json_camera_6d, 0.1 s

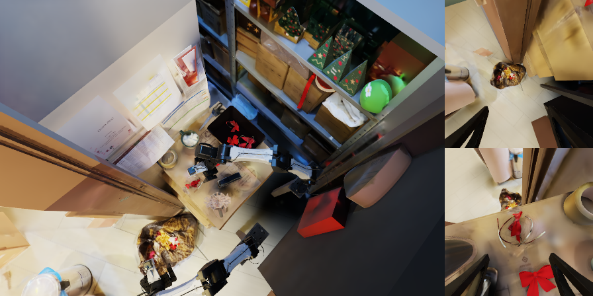R -110 133 1266, -48 57 67, -50 -81 33, 92. L -286 557 1122, -19 -21 96, 92 -39 10, 95. Camera 1351, 0 -27 -96
{"right": {"position": [-0.110, 0.133, 1.266], "rotation": [-0.721, 0.172, -0.671, -0.495, -0.805, 0.326], "gripper": 0.092}, "left": {"position": [-0.286, 0.557, 1.122], "rotation": [-0.350, -0.899, -0.262, 0.918, -0.385, 0.096], "gripper": 0.095}}

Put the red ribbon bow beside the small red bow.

{"right": {"position": [-0.063, 0.077, 1.287], "rotation": [-0.662, 0.373, -0.651, -0.646, -0.724, 0.242], "gripper": 0.095}, "left": {"position": [-0.286, 0.557, 1.122], "rotation": [-0.350, -0.899, -0.263, 0.918, -0.385, 0.096], "gripper": 0.095}}
